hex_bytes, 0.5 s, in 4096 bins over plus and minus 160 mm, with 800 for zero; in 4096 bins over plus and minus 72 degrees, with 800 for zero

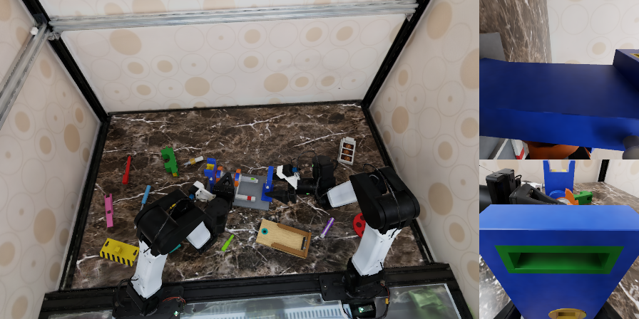R 103 855 445, -95 26 16, 17 0 99, 59. L -41 846 468, 17 12 98, 2 -99 12, 19. Camera 927, 0 84 54, 100 0 0

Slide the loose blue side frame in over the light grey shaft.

80480A803805801804E0F800800800800800800FFF
